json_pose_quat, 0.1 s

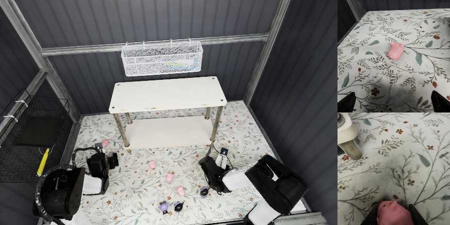R 298 -262 18, 69 -41 -59, -50 -87 1, 39. L 397 330 48, 86 22 -45, 20 -98 -10, 94. Camera -120 10 874, 69 -4 -72, -10 -99 -4
{"right": {"position": [0.298, -0.262, 0.018], "rotation": [0.121, 0.862, -0.229, 0.435], "gripper": 0.039}, "left": {"position": [0.397, 0.330, 0.048], "rotation": [0.093, -0.850, -0.060, -0.515], "gripper": 0.094}}

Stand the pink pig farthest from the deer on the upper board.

{"right": {"position": [0.289, -0.268, 0.035], "rotation": [0.143, 0.872, -0.218, 0.414], "gripper": 0.034}}
